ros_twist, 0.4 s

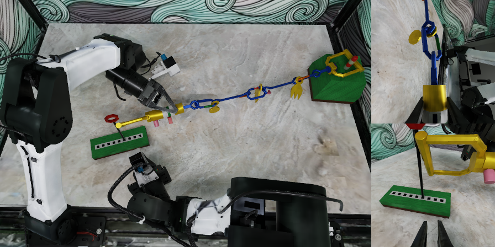R 183 119 72, 85 46 -27, 48 -88 1, 12. L 309 34 126, -42 -83 -35, -46 -14 88, 28. Camera -2 -18 698, 42 3 -91, 2 -100 -2

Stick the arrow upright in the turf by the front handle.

right_twist: {linear: {x: -0.004, y: -0.030, z: 0.009}, angular: {x: 0.00, y: 0.01, z: 0.08}}
right_gripper: {position: 0.011}
left_twist: {linear: {x: -0.001, y: 0.000, z: 0.000}, angular: {x: 0.00, y: 0.00, z: 0.00}}
left_gripper: {position: 0.000}
